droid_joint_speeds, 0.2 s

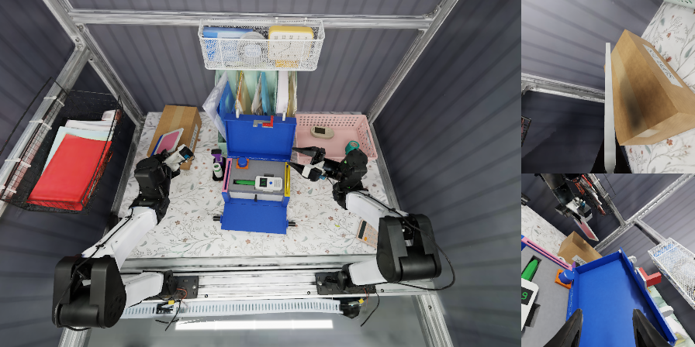R joints 4 93 44 51 -65 -49, 373 -124 246, 37 93 4, 59 -27 76, 46. L joints -3 79 40 22 -13 64, 429 322 195, 94 18 -28, -18 -44 -88, 5. Camera 1 1 850, 46 -2 -89, -3 -100 1

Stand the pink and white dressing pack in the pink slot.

[0.15, -0.18, -0.24, 0.40, 0.40, 0.90, 0.51, -0.08, -0.21, 0.15, -0.53, 0.11, -0.73, 1.00]
